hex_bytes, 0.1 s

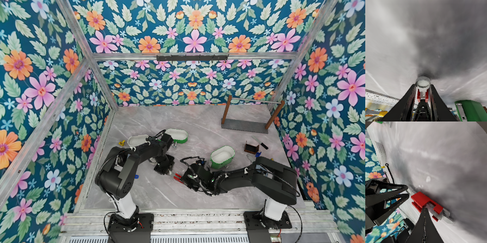R -8 860 305, -63 71 32, 63 70 -32, 0. L -80 863 345, 22 97 -12, 48 0 88, 26. Camera 888, -1 78 63, 100 1 0

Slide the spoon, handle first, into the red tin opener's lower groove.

800800800800800800FFF7E4804808800800800FFF
